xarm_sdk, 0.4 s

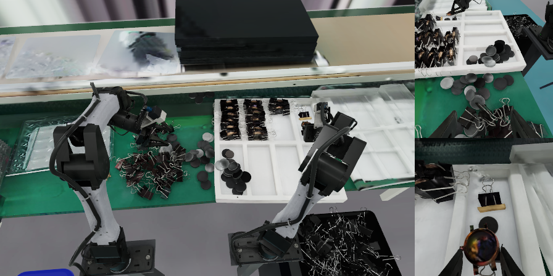R 419 -474 67, 80 -4 -60, -7 -100 -2, 39. L 347 69 174, -16 -86 -49, -98 18 2, 57. Camera -143 -45 877, 56 -3 -83, -7 -100 -2
right.set_servo_cartesian([419.5, -474.5, 66.9, -178.0, -52.8, -5.4])
right.set_gripper_position(362)
left.set_servo_cartesian([347.1, 69.3, 174.3, 177.7, -60.9, -98.2])
left.set_gripper_position(529)

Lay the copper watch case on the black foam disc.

right.set_servo_cartesian([427.1, -483.4, 63.7, -179.1, -52.9, -5.3])
right.set_gripper_position(306)
left.set_servo_cartesian([347.4, 69.3, 174.4, 177.7, -60.9, -98.2])
left.set_gripper_position(535)
